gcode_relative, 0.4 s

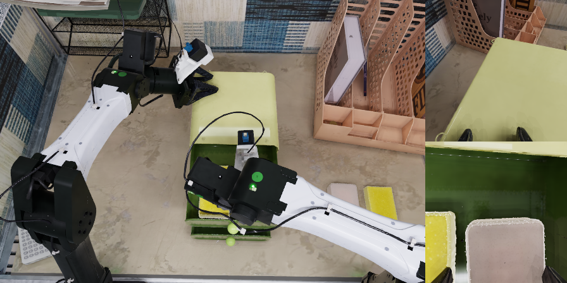R 218 -27 202, 43 -12 -90, -1 -99 13, 77. L 455 60 239, 26 -86 -43, -96 -29 1, 35. Camera 10 40 858, 43 2 -90, 2 -100 -1

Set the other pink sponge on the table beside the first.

T1 G91 G1 X-0.6 Y-1.4 Z-15.4 A0.1 B0.3 C0.0 S77.8
T2 G91 G1 X0.0 Y0.0 Z0.0 A0.0 B0.0 C0.0 S35.5
